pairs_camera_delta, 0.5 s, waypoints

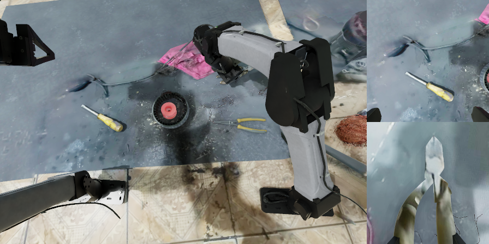R 193 -191 650, 55 3 83, 46 83 -33, 47. L -326 -141 346, 7 -15 99, 100 2 -7, 92. Camera 569, -4 -34 -94

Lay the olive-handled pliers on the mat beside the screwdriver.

R: position x=-83 y=+18 z=-118 rotation rx=-1.5 ry=-13.0 rz=-35.3 grip=-11 | L: position x=+0 y=+0 z=+0
